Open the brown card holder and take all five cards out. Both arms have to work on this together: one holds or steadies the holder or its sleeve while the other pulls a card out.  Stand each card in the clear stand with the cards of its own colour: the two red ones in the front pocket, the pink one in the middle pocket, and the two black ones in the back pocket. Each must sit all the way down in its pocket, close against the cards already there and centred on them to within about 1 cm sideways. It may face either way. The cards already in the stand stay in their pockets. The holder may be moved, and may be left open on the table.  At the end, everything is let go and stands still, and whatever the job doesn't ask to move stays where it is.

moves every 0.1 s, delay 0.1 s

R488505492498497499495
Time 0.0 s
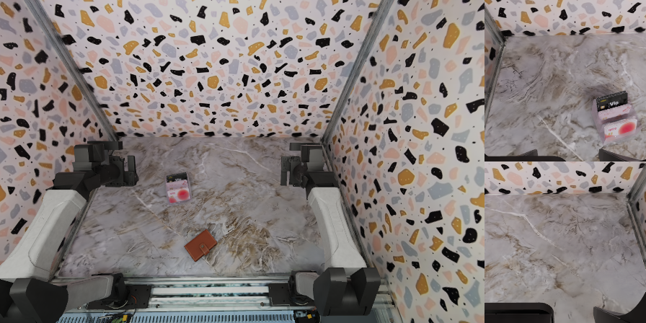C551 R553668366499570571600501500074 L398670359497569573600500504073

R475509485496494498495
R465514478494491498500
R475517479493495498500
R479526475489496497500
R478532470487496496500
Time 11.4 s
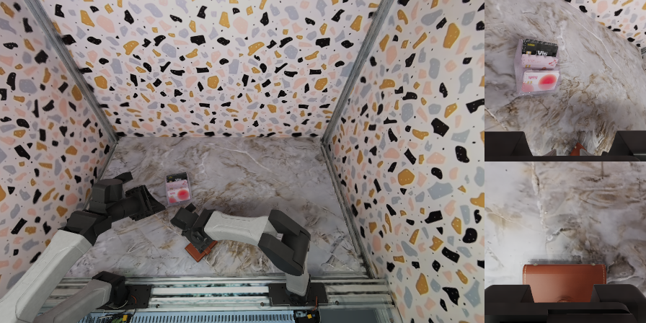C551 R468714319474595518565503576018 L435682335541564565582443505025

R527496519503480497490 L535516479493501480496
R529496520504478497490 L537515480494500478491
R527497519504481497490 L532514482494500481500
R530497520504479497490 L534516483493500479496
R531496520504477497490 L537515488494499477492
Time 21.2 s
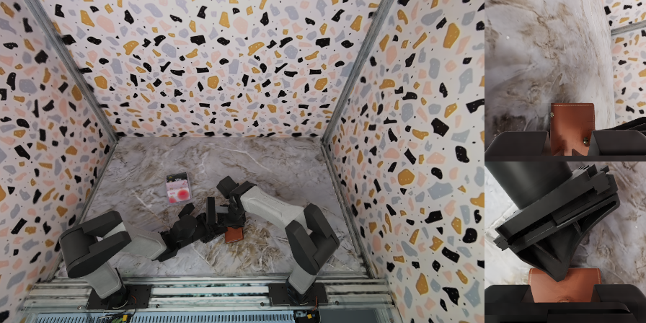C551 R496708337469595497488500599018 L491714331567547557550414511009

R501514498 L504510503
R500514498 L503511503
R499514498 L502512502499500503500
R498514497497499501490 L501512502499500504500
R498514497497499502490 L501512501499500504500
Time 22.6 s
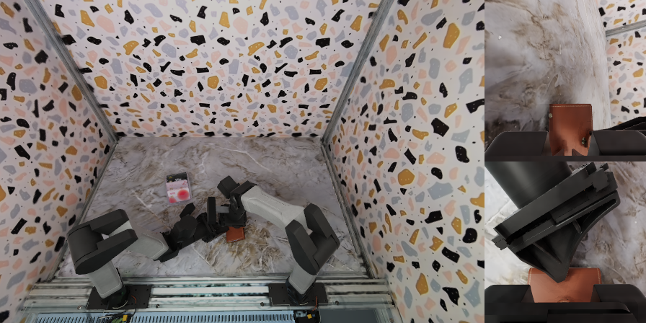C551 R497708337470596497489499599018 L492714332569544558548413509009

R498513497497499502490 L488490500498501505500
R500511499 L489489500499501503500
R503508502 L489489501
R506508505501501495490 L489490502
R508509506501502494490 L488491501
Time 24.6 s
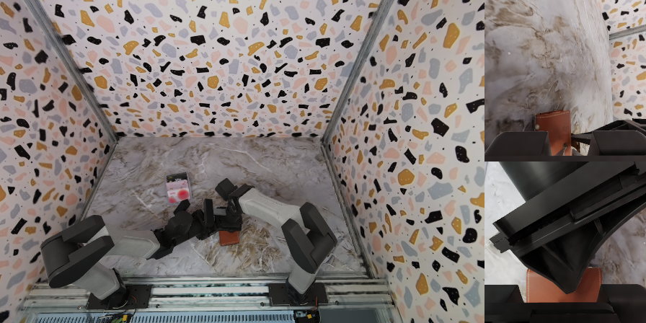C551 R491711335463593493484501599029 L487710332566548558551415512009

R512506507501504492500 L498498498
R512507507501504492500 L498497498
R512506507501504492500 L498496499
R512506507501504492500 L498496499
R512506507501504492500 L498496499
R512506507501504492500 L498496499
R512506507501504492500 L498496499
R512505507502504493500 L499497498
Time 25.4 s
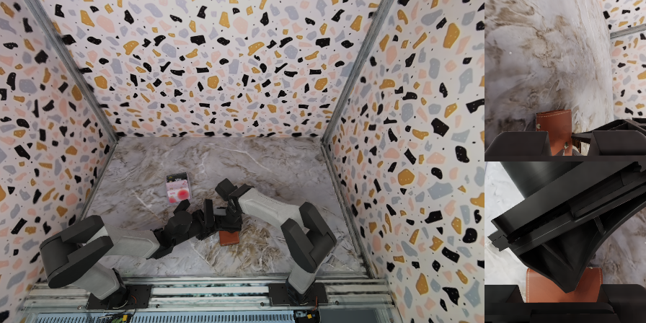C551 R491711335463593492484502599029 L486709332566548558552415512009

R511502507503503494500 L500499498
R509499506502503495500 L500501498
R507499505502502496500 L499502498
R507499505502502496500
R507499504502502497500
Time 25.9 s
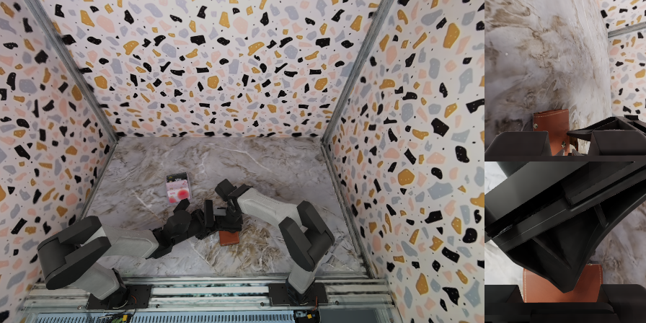C551 R492713336466594493485502599029 L486709332567548557552415511009

R507499505501502497500
R507499504501502497500
R506499504501502497500
R506499504501502497500
R506499503501502497500
R506499503501502497500
R506499504501502497500
R506499504501502497500
R506499504501501497500
R506499504501501497500
R506499504501502497500
R506499503501502497500 L502505498500498500500
R506499503501501497500 L504510496500497500500
R501498501501500497500 L505514496501495500500
R496498499501499497500 L507516498501494499500
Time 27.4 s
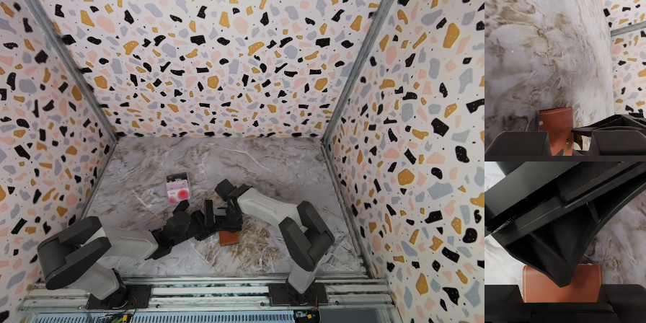C551 R492712336466594493485502599029 L486710330566549557553416511009

R492497498501499497500 L506515501501494498500
R490497496501498497500 L505511505501494497500
R496498498501499496477 L504511506501495498500
R502499500501501496477 L503514504501496499500
R506500502501502496490 L501514503500496500500
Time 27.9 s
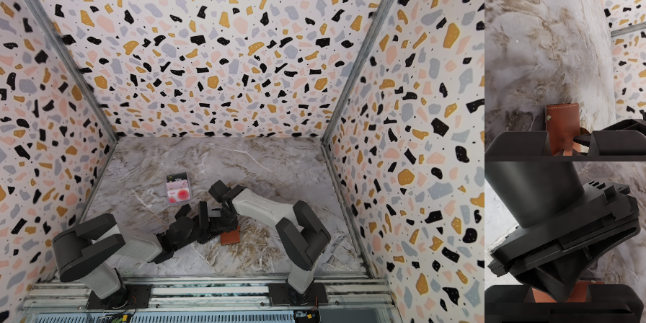C551 R487712334466594492482501598009 L488714330566547558551414511009

R507500502501502496507 L499514501499496501500
R513499503501502496500 L498514500498496503500
R520499504501501496500 L498514500498496503500
R526498505501501496500 L498514500498496503500
R530498505501501497500 L498514500498496503500
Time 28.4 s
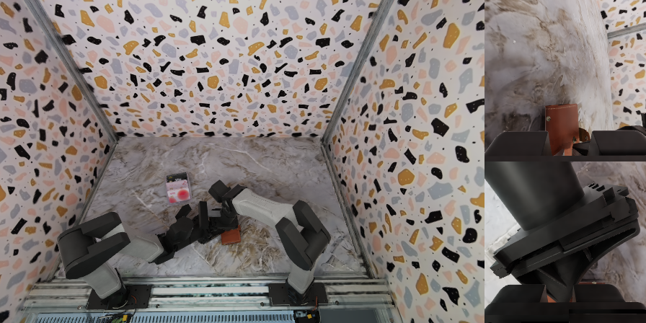C551 R488712335466594492482502598004 L488714330567545559549413510009

R533499504499503497500 L498514500498497503500
R533499501497504498500 L498514500498497503500
R533500500495505499500 L498514500498497503500
R532501498494505500500 L498514500498497503500
R530501497494505501500 L498514500498497503500
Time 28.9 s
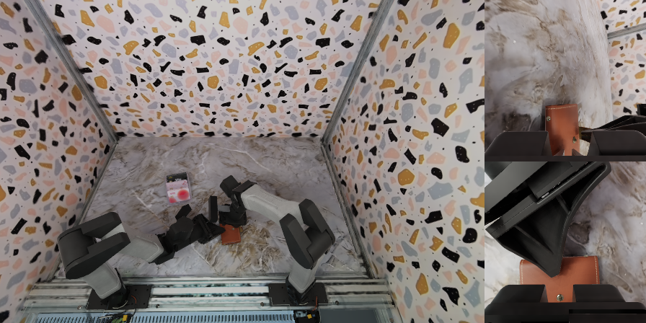C551 R497713338466594491490505599004 L488714330567545559549413510009

R528500497494505501500 L498514500498497503500
R520498499492508502500 L497514500498497503500
R513495501489511503500 L497514499498497504500
R507494503485514504500 L496507499497498504500
R502494507483517505500 L496500499497498504500
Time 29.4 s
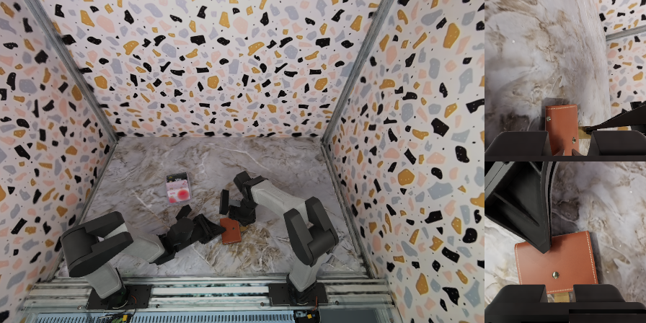C551 R504713340463592487501515599004 L489714331567543561548413510009

R500494509482520505500 L495493499497499504500
R500494506481520504500 L495488499497499504500
R500494503480521504496 L493485502498499505500
R499496501480521504500 L492482507499499505500
R500497498480521504500 L491482511500499505500
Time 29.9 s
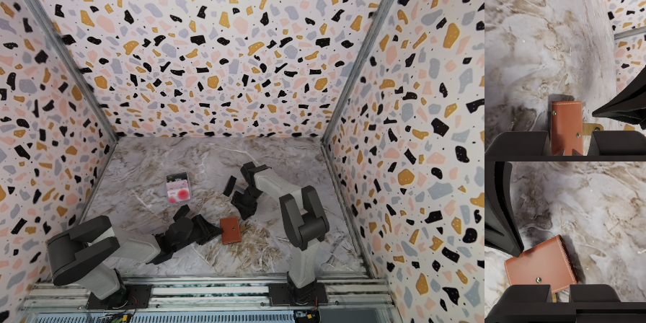C551 R504712346453586480522534592000 L486713329564550559553416514009

R499498497480521505500 L491481513501500505500
R499498496480521505500 L491484514502500502500
R498498497480522505500 L492486513
R497498498481522505500 L494488512502502499500
R497499499481522505500 L495489510503503498500
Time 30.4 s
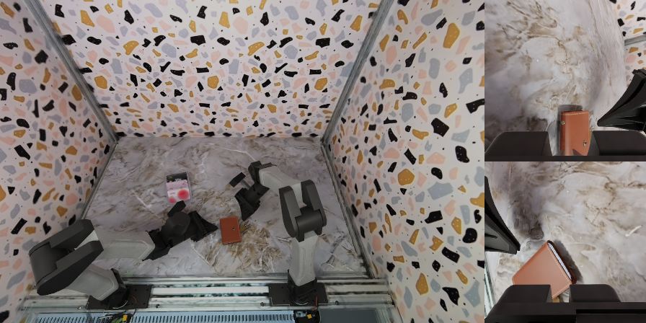C551 R504713346442577474541555573000 L480713332557555560558421517009

R498499500486516504500 L499488507503504497500
R498502500488515503500 L499488506503504496491
R498503499489513503500 L499489505503504496491
R499505499488514503500 L498491506503503496500
R500507498485517503500 L500490504503503496500
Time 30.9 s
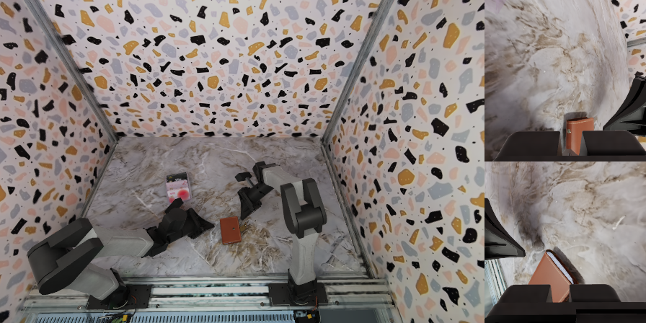C551 R503712346433570475550567555000 L477713335557556560559421518000

R500509498483519504500 L503489503503503496500
R500509499482521504500 L504488503504503496500
R499508500482521505500 L505488503504503496500
R498507501482522505500 L504488504504502496500
R497506501482522505500 L504488504504502496500
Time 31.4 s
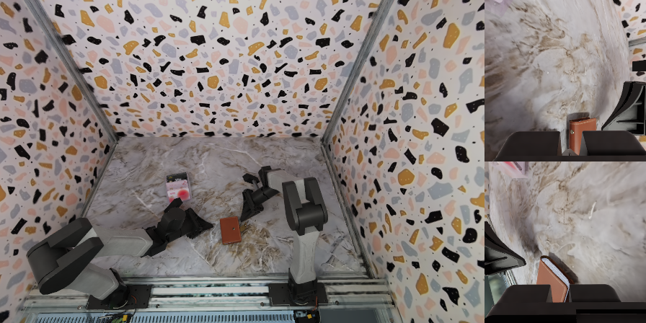C551 R503715345424561479556579525000 L476714335557557559559422517000

R498505502487516504500 L504488504504502496500
R499503503493510502500 L504488504504502496500
R500502503497505502500 L504488504503502496500
R501503501498503501500 L504487504503502496500
R503503499498503500500 L504488503503502496500
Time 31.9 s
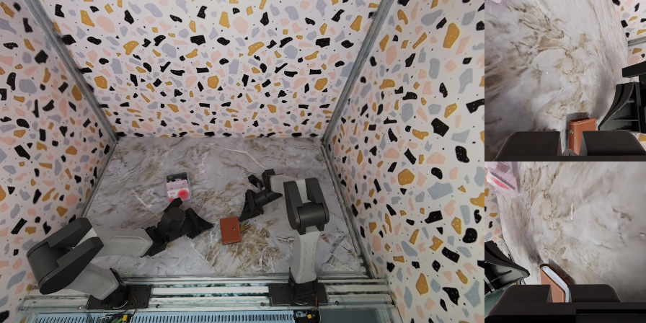C551 R501715346420557482556582511000 L476714335558556559559421517000

R503504499498502500500 L504489503503502496500
R504504499 L504489503503502496500
R504504498 L504489503503501496500
R504504498 L504490503503501497500
R504504498 L503490503503501497500
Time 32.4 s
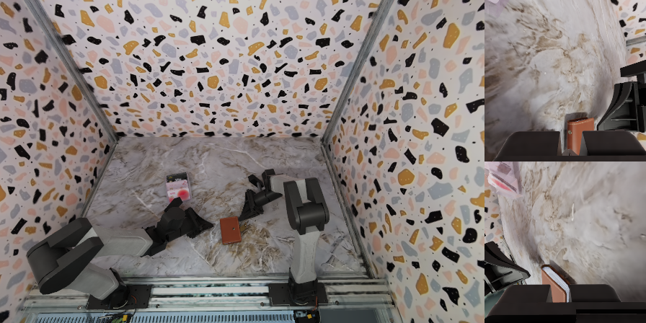C551 R501715346419557483556582510000 L477713335559556559559421517000

R504505498 L503490503503501497500
R504505498 L503491503503501497500
R503504498 L503491503503501497500
R503504498 L503491502503501497500
R503504498 L503491502502501497500
R503504498 L503492502502501498500
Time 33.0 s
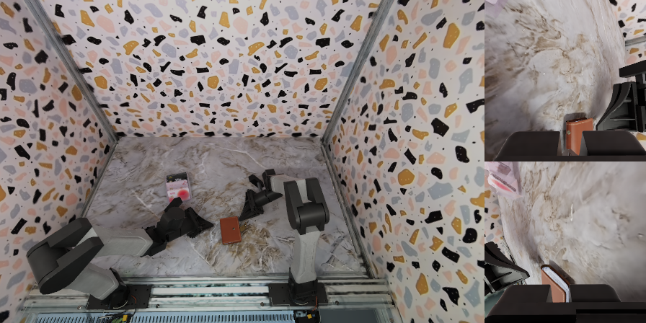C551 R502715346419557483556582510000 L477713335559555559558420516000

R503504498 L503491502502501497500
R503504498 L503491502502501497500
R502504498 L503491502502501498500
R501503498 L503491502502501497500
L503491502502501497500
L503491502502501497500
L503491502502501497500
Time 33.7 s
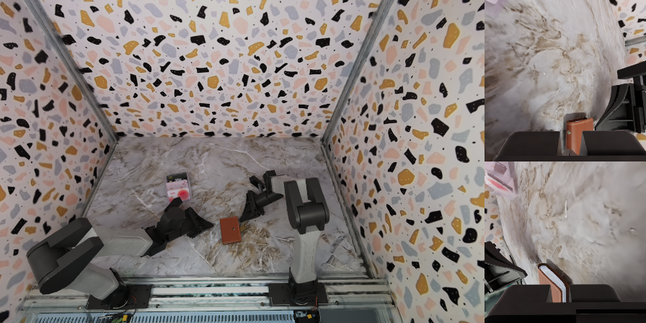C551 R502716345419557483556582509000 L477713335559555559558420516000

L503491502502501498500
L503491502502501498500
L504495504502501498500
L506498504502501498500
L507501505502500498500
L508505506
L508507505
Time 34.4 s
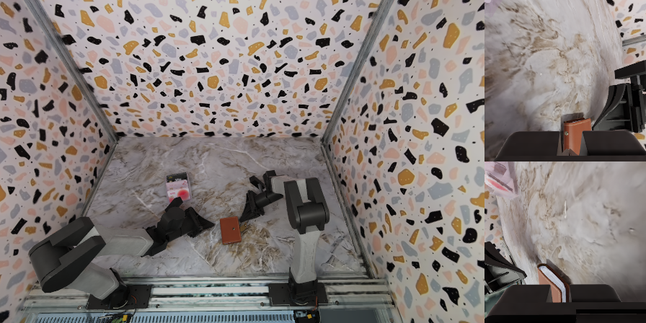C551 R502716345419557483556582508000 L477713336560554559557420515000

L509506506
R500503501 L510503507
R500506501 L511501508502499498500
R500507501 L511498508503499498500
R498506500 L513496508503499497500
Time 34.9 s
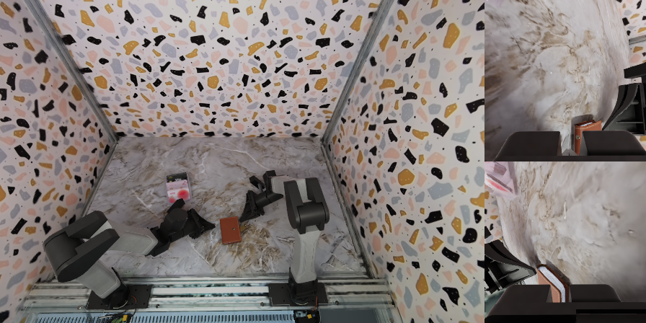C551 R502717346419557483556582509000 L478718336559556559559421516000

R495504500 L516495508503499497500
R495502500 L515494507503500497500
R494501499 L516494508503499497500
R492501498 L517493510503498497500
R492501498 L516493510503498497500
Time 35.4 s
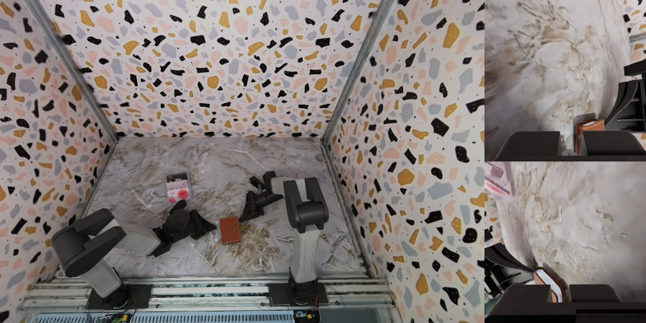C551 R502718346419557484556582507000 L480720336560555558558420515000

R493500498 L513492509502498498500
R496499500 L510492509502498498500
R497500499 L509492508502498498500
R497499499 L509493508502498498500
R497500499 L509493508502498498500
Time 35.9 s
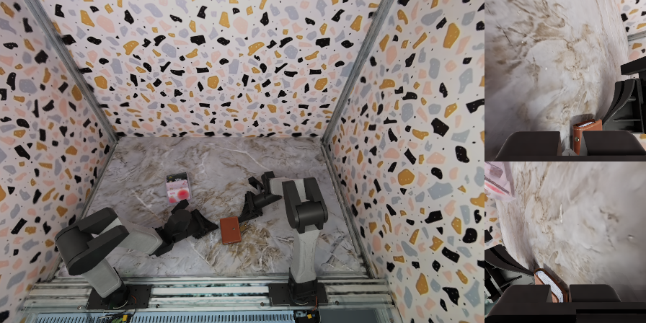C551 R501718346419557484556582507000 L481719336561555558558420514000

R497500499 L509493508502498498500
R498499499 L509493508502498498500
R497499498 L509493508502498498500
R497499498 L507494506501498498500
R497499498 L504497504
R498500498 L502499502
R498500498
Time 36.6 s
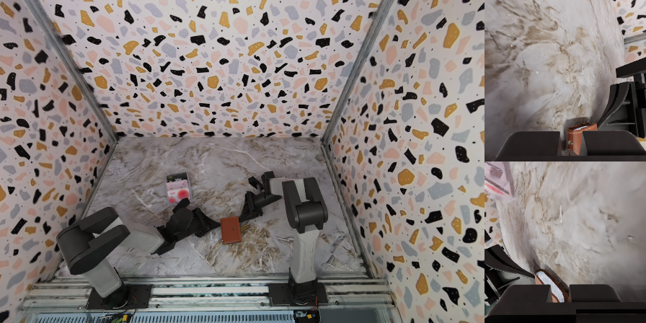C551 R501718346419557484556582507000 L483718338560553559557419514000

R498499499
R498499499
R498499499
R498499499
R498499499
R498499499
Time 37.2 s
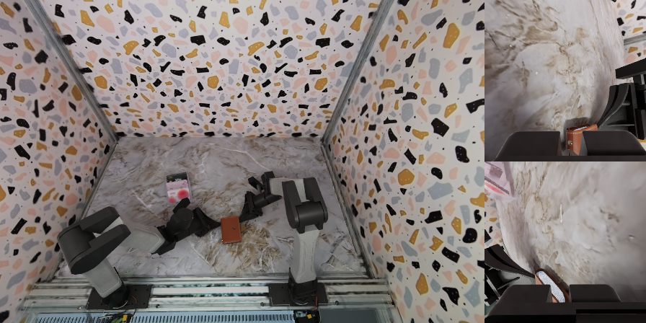C551 R500718346419556484556582507000 L483718338560553560557419515000

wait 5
R500496500501501500500
R501493501501502500500
R500490502500503500500
R500487502501504500500
R498484501501504500500
R495481501502503500500
R491483500
R488485499501501498500
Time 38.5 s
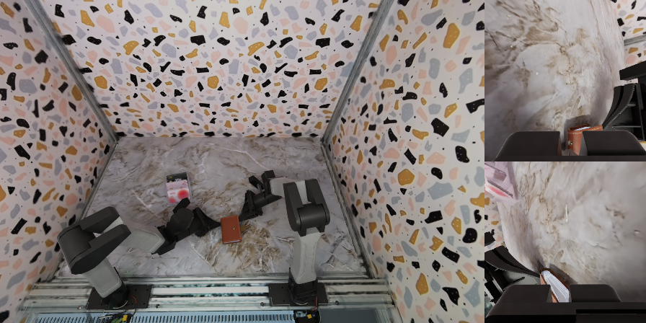C551 R500716346419557486557582505000 L483718338560553560557419515000

R486484497502501494500
R483481494502501490500
R479477492503500486500
R476474490502499484500
R473476488501499482500 L499498499
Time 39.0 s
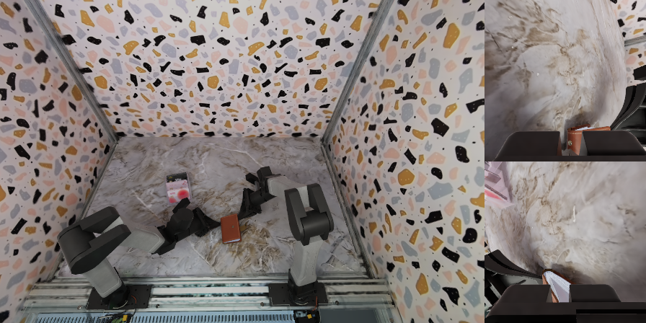C551 R499712346429569490569572508000 L483718338560553560557419515000

R473482487500500481500 L498497499
R484495488499501483500 L498497499
R498503490497504480500 L497495500
R507503495497506480500 L496495500
R506498503500506482500 L495495500
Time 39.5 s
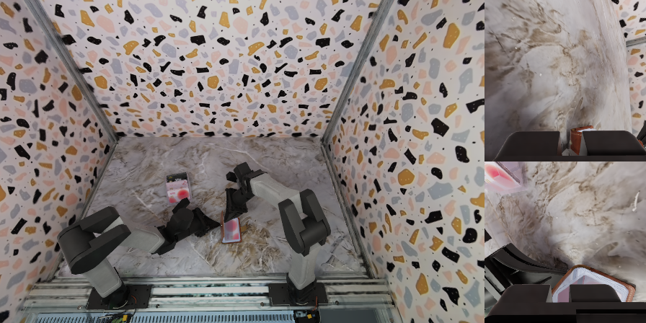C551 R487706340442580488579560514000 L483719339559554561557420516000

R502496505502505484500 L495494500
R504499504501504488500 L494494499
R507502504499505491500 L492493499
R509503505498505493500 L491492500
R508502505499504494500 L489492500
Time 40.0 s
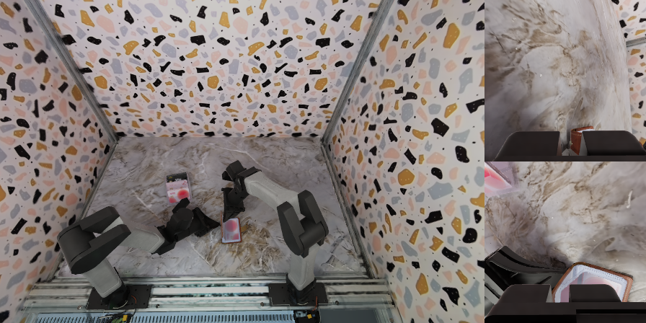C551 R486704340451587491586550514000 L482718339559554561557419516000

R507501506499503495500 L490493498
R506501506500503496500 L492495495
R505500507500503497500 L493497494
R505500507500503497500 L493499494
R505500506500503497500 L493499494
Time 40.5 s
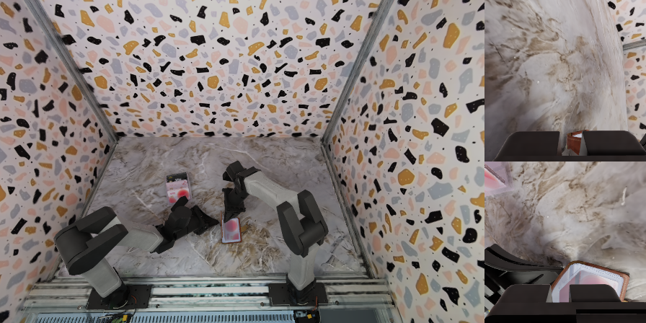C551 R487704340453588490587548512000 L482717340559552561556418516000

R505500506500503497500 L493499494
R505500507500503497500 L492499494
R505500507500502497500 L493499494
R505500506500502497500 L493499494
R505500507500502497500 L492499494
R505500507500502497500 L492499494
R505500506500502497500 L493499494
R505500506500502497500 L492499494
R505500507500502497500 L492499494
R505500506500502497500 L492499494
R505500506500502497500 L492499494
R505500507501502497500 L492499494
R505500507501502497500 L492501494
R505500507500502497500 L494505493499502502500
R505500506500502497500 L496508494498501503500
R505500506500502497500 L496508495498501502500
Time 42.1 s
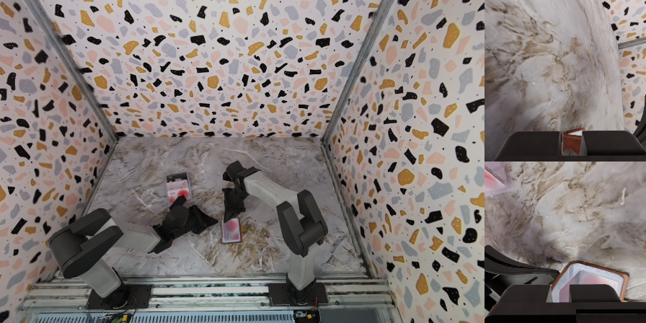C551 R487705340453588490587548512000 L481715340561550561555417513000

R505500506500502497500 L497507496
R505500506500502497500 L497506496
R505500506500502497500 L497506496
R504500506501502498500 L497506497
R503500504 L497507497
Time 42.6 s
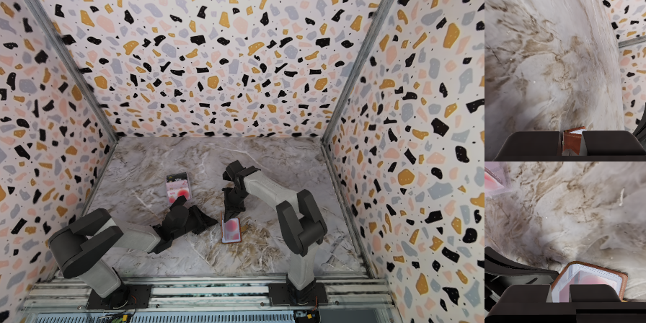C551 R487704340454588490588547512000 L481715339561551561555418513000

R503501502 L497506497
R502500502 L497506497
R502500502 L497506497
R506501501 L497507497
R511502501500502500500 L497507497
R515502501 L497506497
R518503499 L497506497
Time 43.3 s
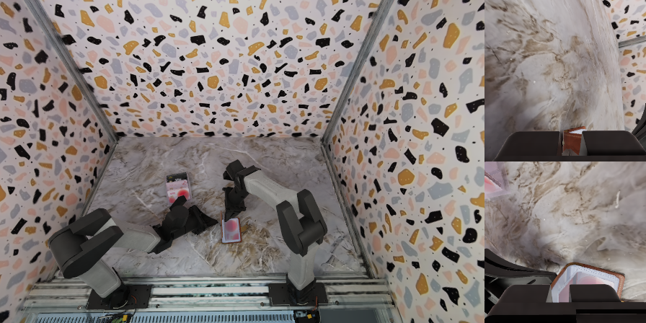C551 R488705341455589491588546511000 L481715339561551561555418513000

R515503496 L497506497
R513499495 L497506497
R512494495501499501500 L497506497
R513489496 L497505498
R513484496 L498504498
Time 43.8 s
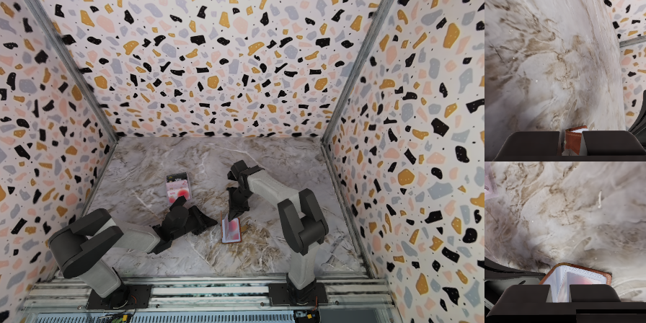C551 R492706342456589491589545508000 L480715339561551560556418513000

R510485496 L499503499
R507486496502499502500 L499502499
R504488498503499502500 L499502500
R503488499504499502500 L499502500
R503489500504499503500
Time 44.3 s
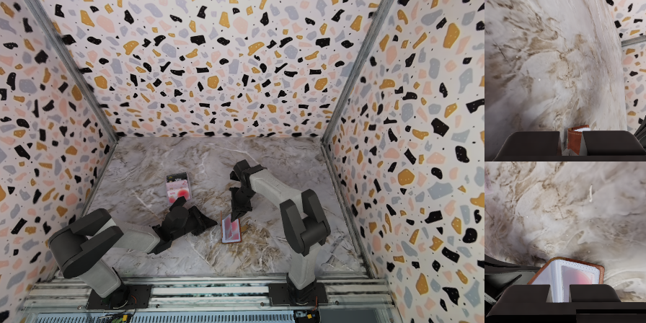C551 R494705340457590489590544507000 L480716339561552560556418514000

R503489500504499503500
R503489500504499502500
R503490500504499502500
R503490500503499502500
R502490500504499502500
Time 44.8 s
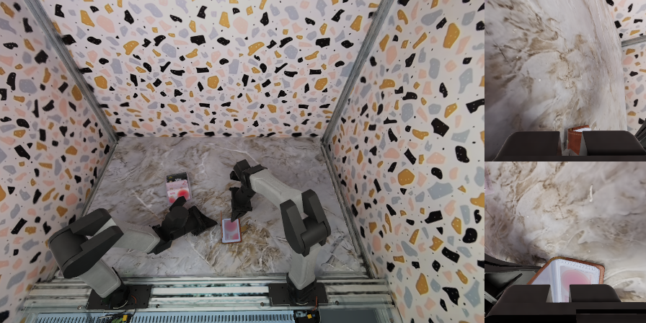C551 R494705340457590489590544507000 L480716339561552560556418514000

R502490500504499502500
R502490501504499503500
R502490501504499503500
R502490501504499503500
R502490501504499503500
R502490501504499503500
R502491501503499502500
R502495500
hold
